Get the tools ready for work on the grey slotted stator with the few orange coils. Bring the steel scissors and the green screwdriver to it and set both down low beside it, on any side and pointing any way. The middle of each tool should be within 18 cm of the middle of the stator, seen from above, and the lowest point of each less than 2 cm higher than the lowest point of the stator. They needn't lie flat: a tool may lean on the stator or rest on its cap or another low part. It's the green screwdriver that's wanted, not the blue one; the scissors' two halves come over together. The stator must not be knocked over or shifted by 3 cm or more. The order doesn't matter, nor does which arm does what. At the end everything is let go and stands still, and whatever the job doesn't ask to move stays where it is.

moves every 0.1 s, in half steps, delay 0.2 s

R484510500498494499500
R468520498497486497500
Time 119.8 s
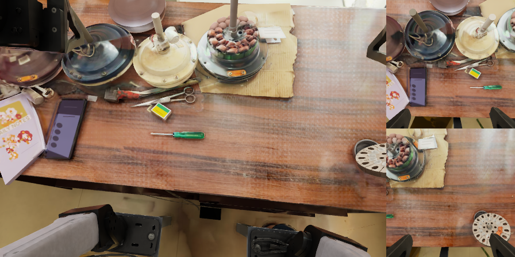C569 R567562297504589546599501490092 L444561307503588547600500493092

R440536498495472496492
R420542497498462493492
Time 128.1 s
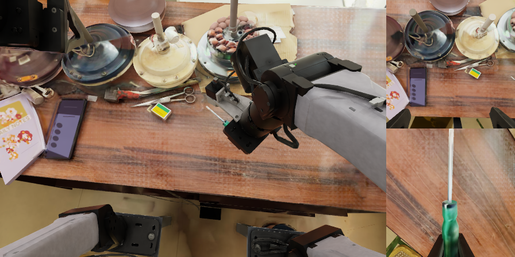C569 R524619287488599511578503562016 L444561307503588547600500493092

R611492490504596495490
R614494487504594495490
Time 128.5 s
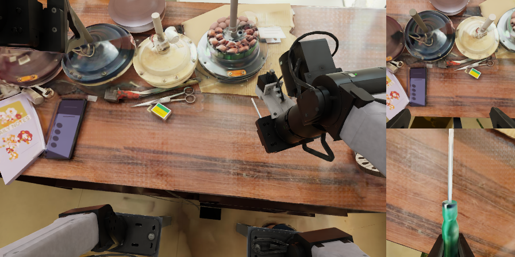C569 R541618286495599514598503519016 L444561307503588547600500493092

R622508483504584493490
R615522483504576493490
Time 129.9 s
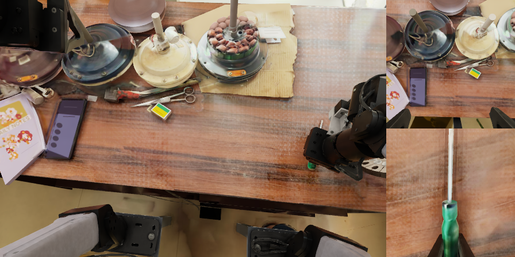C569 R566634279503599511592502460016 L444561307503588547600500493092

R515500517509500492490
R515500513506500492490
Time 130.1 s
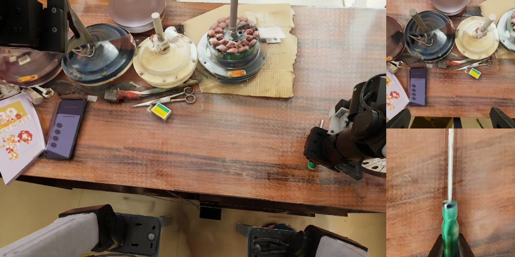C569 R566634280503599512592502461016 L444561307503588547600500493092

R512500507505502494527
R509498505501502496527
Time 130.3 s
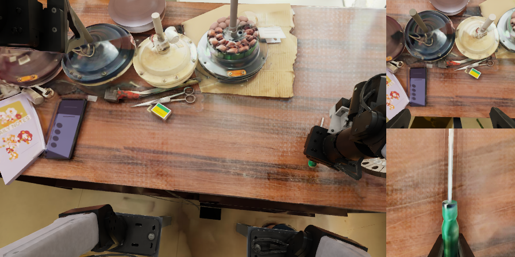C569 R567634281504599514592501461016 L444561307503588547600500493092

R504498501500500497522
hold
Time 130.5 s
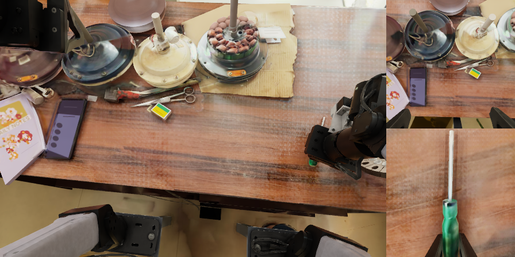C569 R568634281506599515592501460041 L444561307503588547600500493092

hold
hold
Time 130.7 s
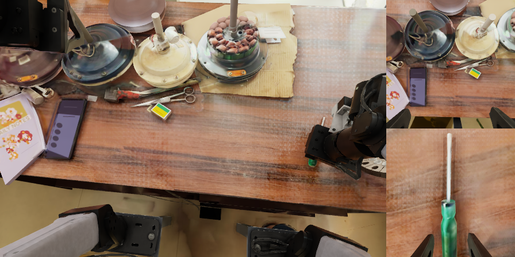C569 R568634281507599515592500460041 L444561307503588547600500493092

hold
R497478500
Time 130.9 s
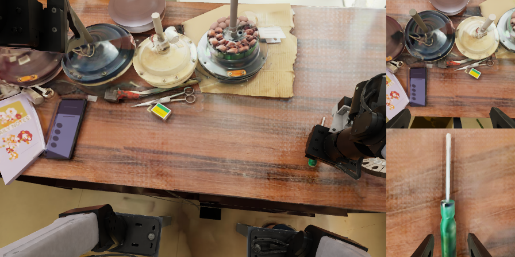C569 R568634281507599515592500460041 L444561307503588547600500493092

R497458500
R489422507502492501500
R483390512503484500500
R443398523502456501500
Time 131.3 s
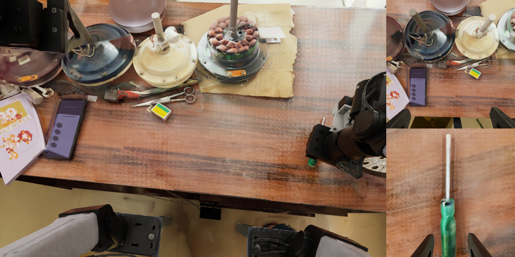C569 R568630282507599515592500460041 L444561307503588547600500493092

R402426528495432503500
R378466527491416505493
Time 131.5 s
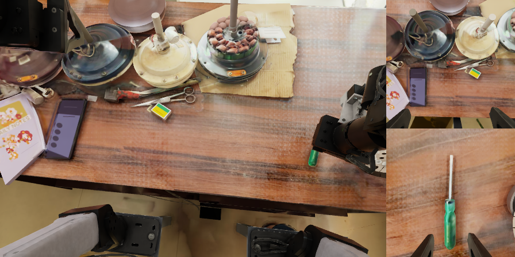C569 R567621286508598520594499466041 L444561307503588547600500493092

R379490528489414504493
R387502531492414504492
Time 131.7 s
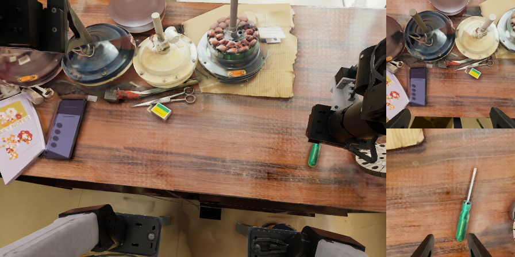C569 R558617290504598521599498488039 L444561307503588547600500493092

R389500538495412506500
R392496544499410507494
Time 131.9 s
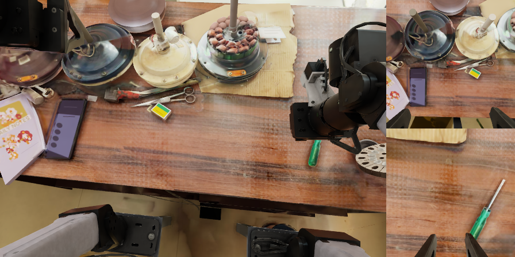C569 R550618292501598518599497510034 L444561307503588547600500493092

R391494548502408510500
R388494548502406510494
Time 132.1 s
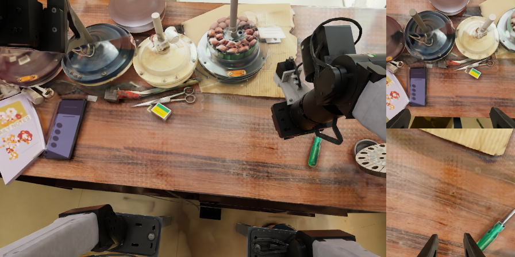C569 R544619294498599516596497527031 L444561307503588547600500493092

R387494550502404510495
R385494553504404511493
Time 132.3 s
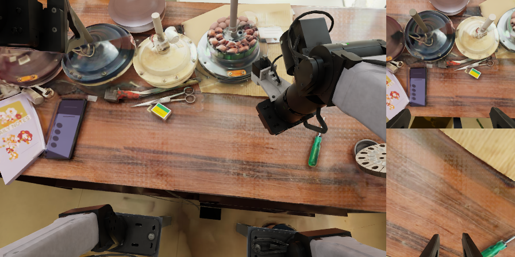C569 R535620298494599513585498553026 L444561307503588547600500493092

R383494549501404511495
R380496546501402511493
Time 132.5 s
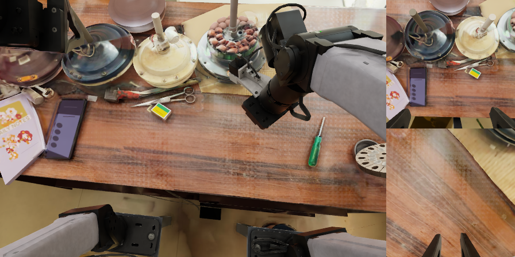C569 R527620303491599511570499571022 L444561307503588547600500493092

R377498544500402510495
R372508537495402509500
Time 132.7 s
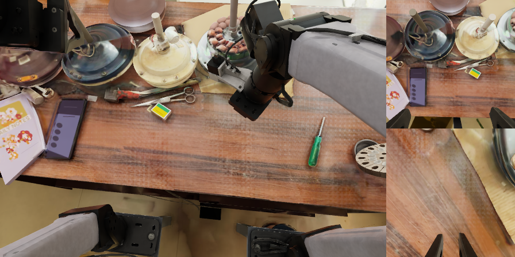C569 R519620309487599511552497586018 L444561307503588547600500493092

R368516532492404506500
R379528522489422507500
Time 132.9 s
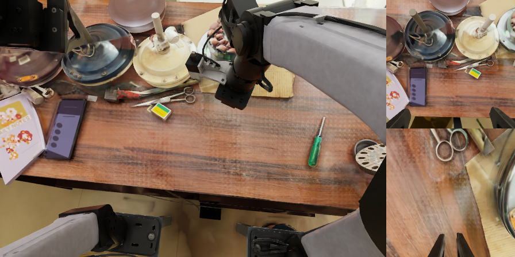C569 R512621313485598510535496593016 L444561307503588547600500493092

R393536511489440507500
R423534496488462506500
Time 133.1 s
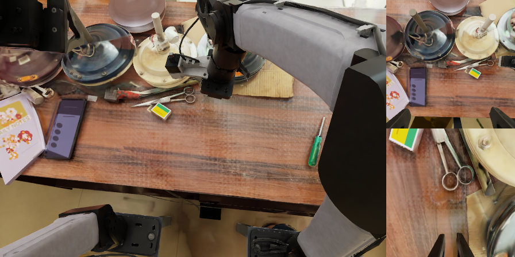C569 R502623319483598507513495599016 L444561307503588547600500493092

R442528492488478506500
R463514485488488506500
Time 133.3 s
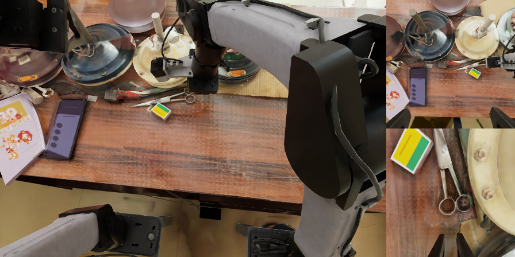C569 R495626321483598504499495600016 L444561307503588547600500493092

R474504481488494506500
R479498478488496506500
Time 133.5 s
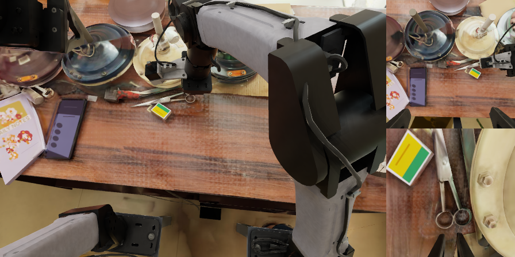C569 R491629323483598503494496600016 L444561307503588547600500493092

R479498478488496506500
R481500476488496506500
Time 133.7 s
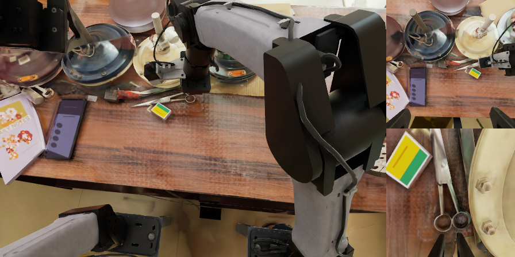C569 R491629323483598503494496600016 L444561307503588547600500493092

R481500476488496506500
R484502479489496504500
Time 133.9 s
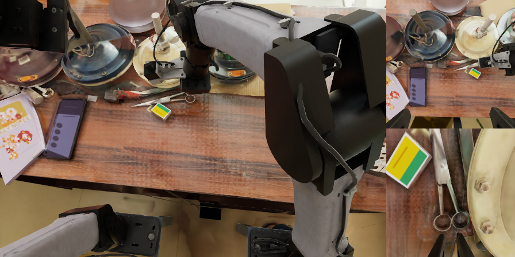C569 R491628323482598503494496600016 L444561307503588547600500493092

R490502484492498504500
R495500491
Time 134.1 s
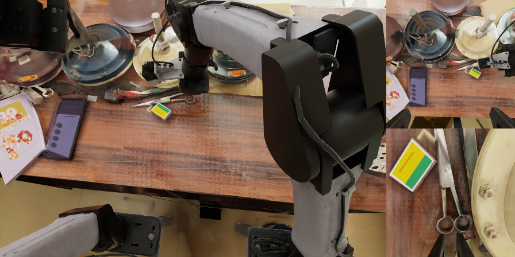C569 R489629321481598500493499600016 L444561307503588547600500493092

hold
hold
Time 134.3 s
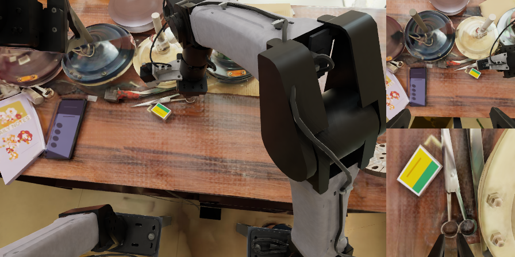C569 R489629320480598498492500600016 L444561307503588547600500493092

hold
hold
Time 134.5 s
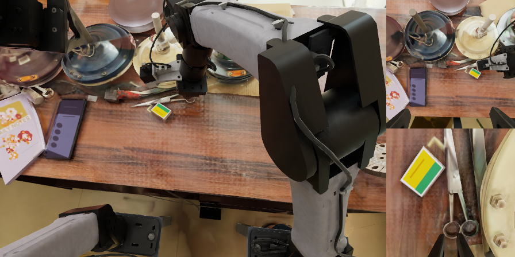C569 R489629320480598497492501600016 L444561307503588547600500493092

hold
R494506501
R486512499
R480520499
R477526499
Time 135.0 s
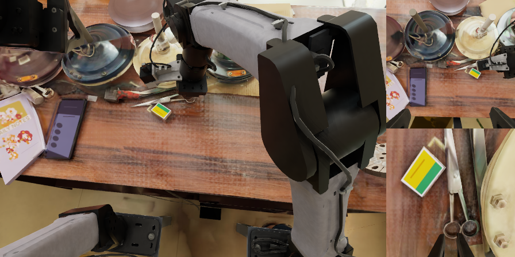C569 R488629319480598497492501600016 L444561307503588547600500493092

R482528503
R487528510504504501500
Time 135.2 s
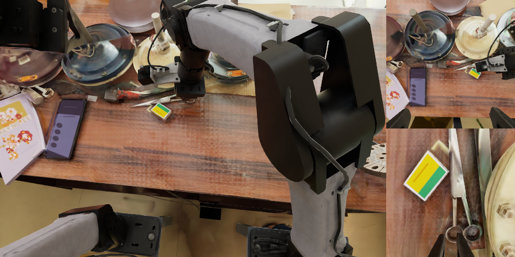C569 R487630318481598495490503599016 L444561307503588547600500493092

R491526511506504502500
R494528511504504501500
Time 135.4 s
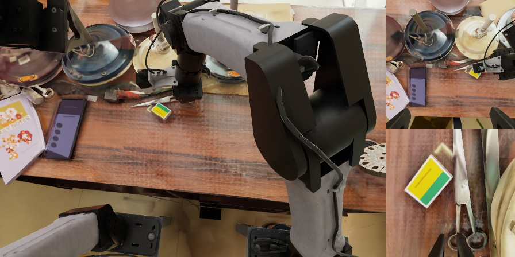C569 R486631318481598495490503599016 L444561307503588547600500493092

R496528507
R497530503
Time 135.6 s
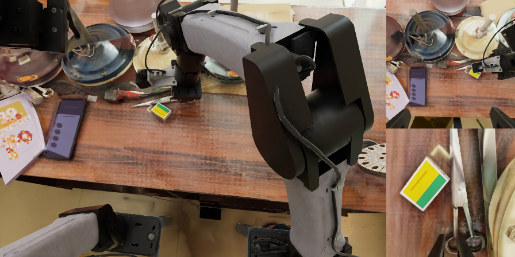C569 R485632319480598496490502599016 L444561307503588547600500493092

R499524502
R499520502
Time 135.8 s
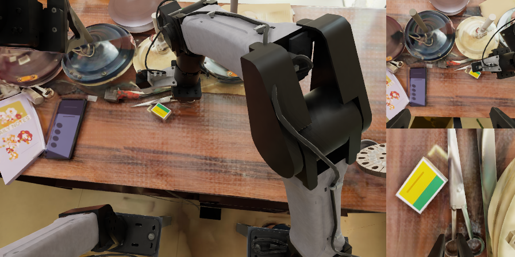C569 R485634319480598496490502599016 L444561307503588547600500493092

R499518502
R499518502
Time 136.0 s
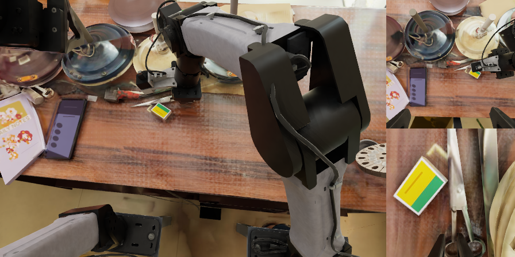C569 R485634319480598496490502599016 L444561307503588547600500493092

R499518502
R500518500
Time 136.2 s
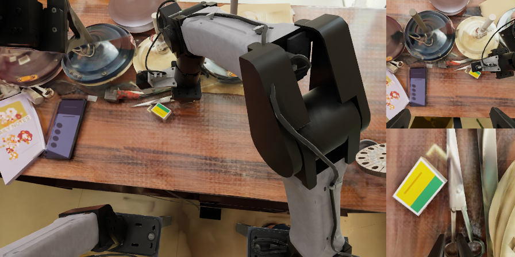C569 R485634319480598497490501599016 L444561307503588547600500493092

R502514501
R500508503
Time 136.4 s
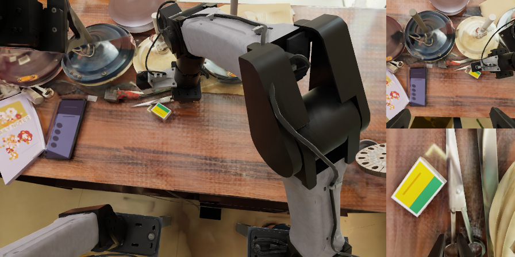C569 R485635319480598497491502600016 L444561307503588547600500493092

R502506501
R503506500
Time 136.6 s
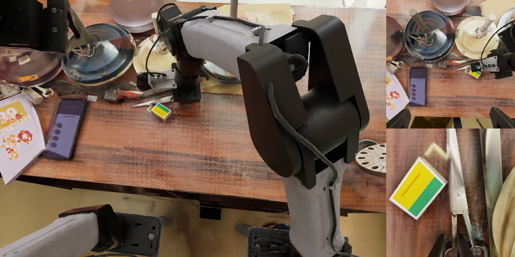C569 R485635319480598497491502600015 L444561307503588547600500493092

R503504500501500498485
R503502500501500498485
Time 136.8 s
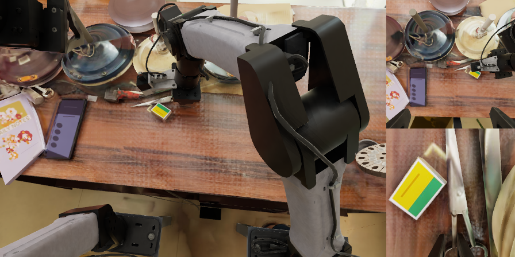C569 R485635319480598497492502600015 L444561307503588547600500493092

R504502495500500497495
R504502495500500497495
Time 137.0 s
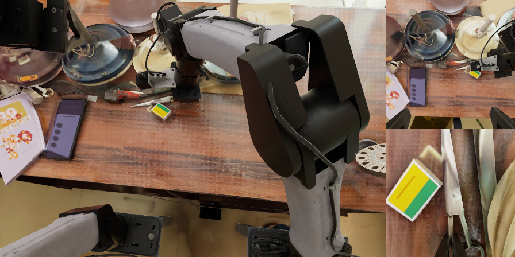C569 R484635320479598498492500600005 L444561307503588547600500493092

R507502495500500497495
R505502494
R505502494
R505502494
R505502494
R506502492
R504494495
R501488498
R503474500
R502460501
R510440498
R519422495
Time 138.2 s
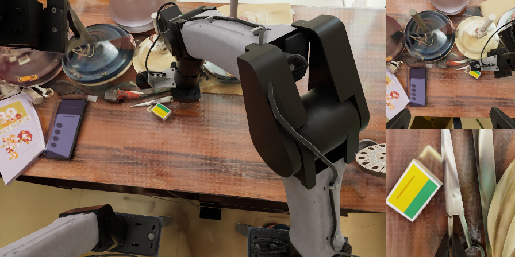C569 R484635319479598498492501600005 L444561307503588547600500493092

R534410489
R544394487
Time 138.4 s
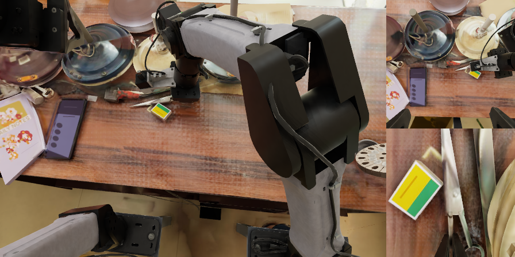C569 R485634319480598496492502600005 L444561307503588547600500493092

R544386490506498502495
R549394491506498502495
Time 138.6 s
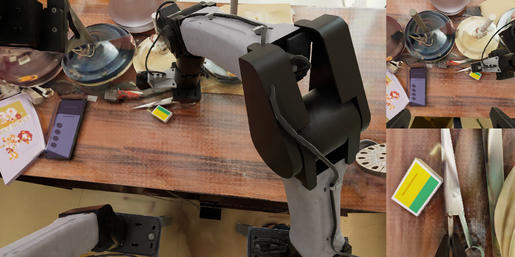C569 R486631317481598495492504600005 L444561307503588547600500493092

R542422493
R529442493
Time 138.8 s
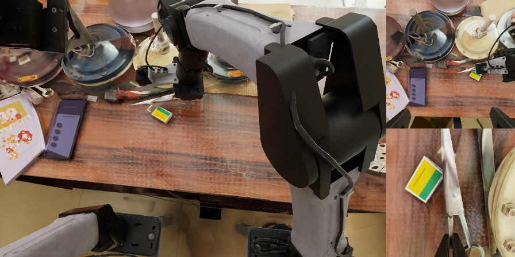C569 R488625317480598497493502600005 L444561307503588547600500493092

R521454494
R517454495
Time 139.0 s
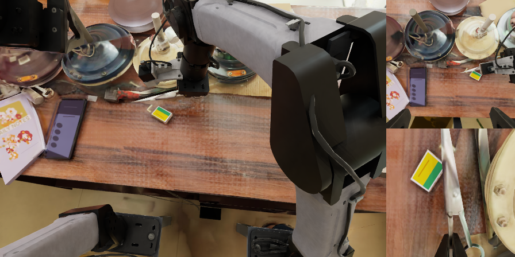C569 R490624317481598496493503600005 L444561307503588547600500493092

R515454497504496501495
R514454499506498502495
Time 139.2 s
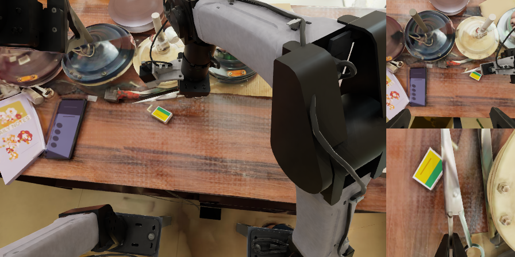C569 R490624316481598496493503600005 L444561307503588547600500493092

R513456500506498502495
R509466505
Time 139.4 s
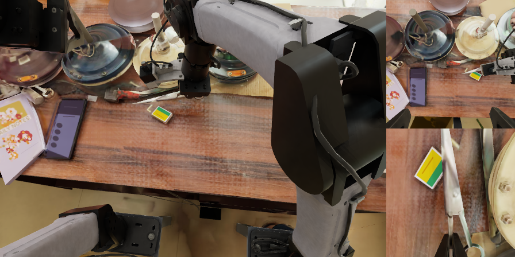C569 R491623316481598495492503600005 L444561307503588547600500493092

R505484504
R500496503
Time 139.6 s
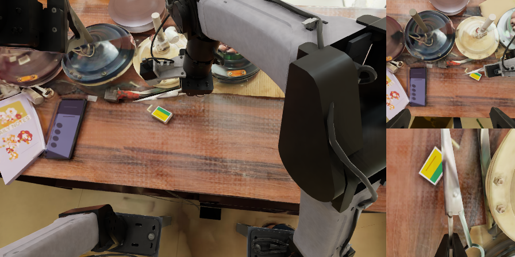C569 R492618316480598497492501600005 L444561307503588547600500493092

R497500503
R498500506
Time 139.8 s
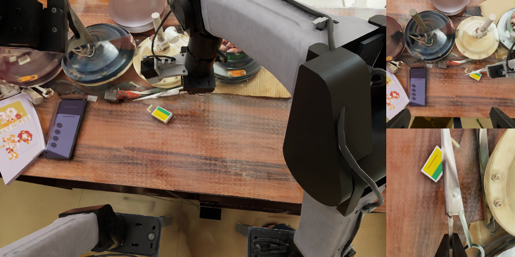C569 R492618315480598497491501600005 L444561307503588547600500493092

R498500506
R497502503
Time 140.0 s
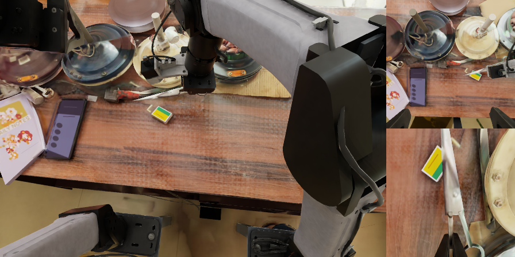C569 R492618316480598497491501600005 L444561307503588547600500493092

R499504502
R499506502
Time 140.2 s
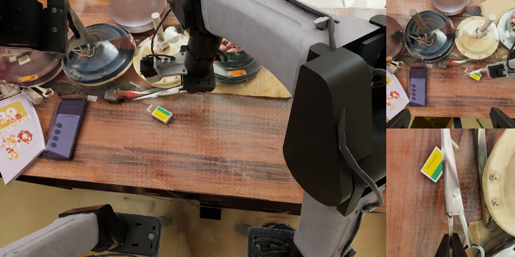C569 R492617316480598498491501600005 L444561307503588547600500493092

R499504502
R499504502
R499504502
R499504502
R499504502
R499504502
R499504502
R499504502
R499504502
R513504490500510500495
R529502480500520500495
R554502459500542500495
R576490448503560500495
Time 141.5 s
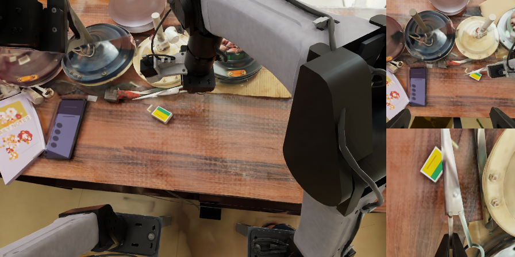C569 R493619315481598497493502600005 L444561307503588547600500493092

R587476447509580502495
R589474454510592503495
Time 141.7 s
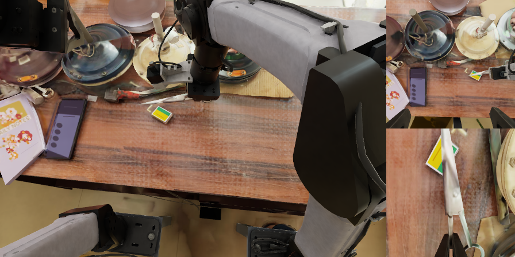C569 R499620309482598496505505600005 L444561307503588547600500493092

R591484458509600502495
R590492462509604502495
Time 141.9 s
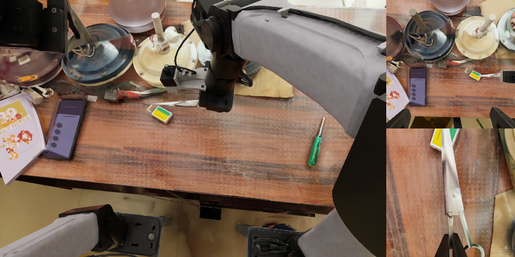C569 R505618305482598499519504598005 L444561307503588547600500493092

R591498471507606501495
R593498475507606501495
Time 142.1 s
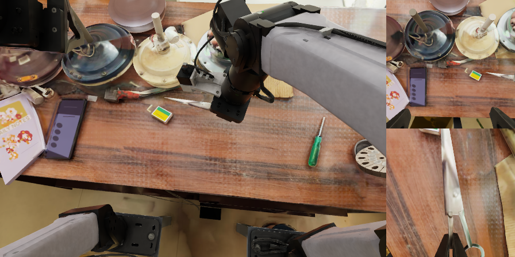C569 R514616299484598506547502588005 L444561307503588547600500493092

R594498483507606501495
R597498486507606501495
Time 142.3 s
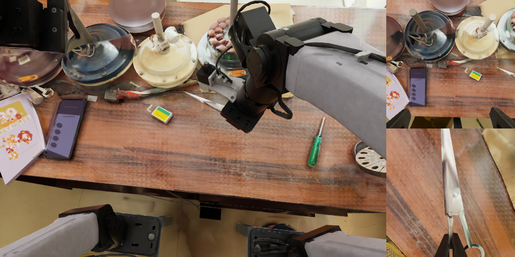C569 R521616296486599510568502573005 L444561307503588547600500493092

R597500492506604499495
R598502494506604499495
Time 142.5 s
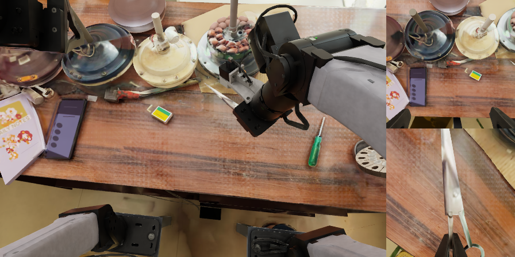C569 R529616294489598514584502553005 L444561307503588547600500493092

R598504500506604499495
R598506500504604498495
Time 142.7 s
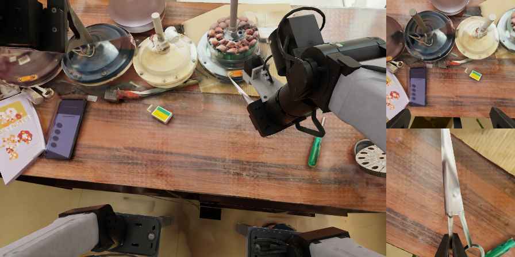C569 R534615294492598516593501536005 L444561307503588547600500493092

R600504507505602497495
R600506510505602497495
